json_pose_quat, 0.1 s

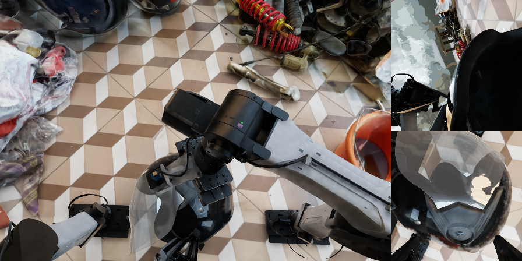R 101 12 252, -30 27 -91, 88 44 -16, 93. L -14 12 218, 84 -52 -15, 4 33 -94, 23. Camera 54 4 725, 32 2 -95, 3 -100 -1
{"right": {"position": [0.101, 0.012, 0.252], "rotation": [0.204, -0.528, -0.824, -0.036], "gripper": 0.093}, "left": {"position": [-0.014, 0.012, 0.218], "rotation": [0.400, -0.262, 0.711, -0.516], "gripper": 0.023}}

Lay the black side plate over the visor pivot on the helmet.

{"right": {"position": [0.102, 0.007, 0.265], "rotation": [0.208, -0.520, -0.827, -0.056], "gripper": 0.094}, "left": {"rotation": [0.400, -0.261, 0.711, -0.516], "gripper": 0.017}}
